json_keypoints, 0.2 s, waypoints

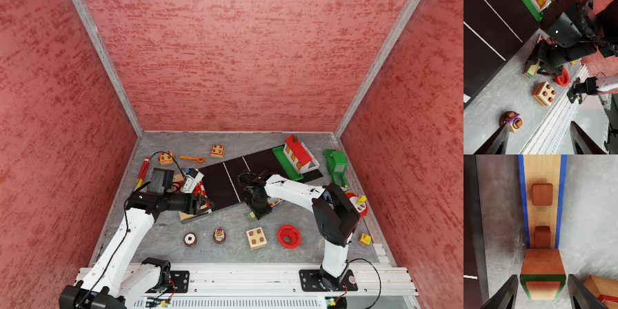R 249 -59 36, 0 1 -100, -85 -52 0, 52. L 208 135 206, 21 -81 -55, -45 -58 68, 62. Camera -119 58 886, 63 -1 -78, -1 -100 1
{"right": {"points": [249.8, -59.8, 156.4, 280.0, -39.8, 36.5, 218.8, -77.4, 36.3]}, "left": {"points": [182.8, 232.2, 272.7, 189.1, 111.4, 234.4, 226.4, 159.2, 178.5]}}

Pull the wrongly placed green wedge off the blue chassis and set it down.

{"right": {"points": [250.0, -60.3, 154.3, 280.8, -40.8, 34.6, 220.3, -77.9, 34.0]}, "left": {"points": [182.9, 232.2, 272.6, 189.4, 111.8, 233.9, 226.1, 158.8, 178.8]}}
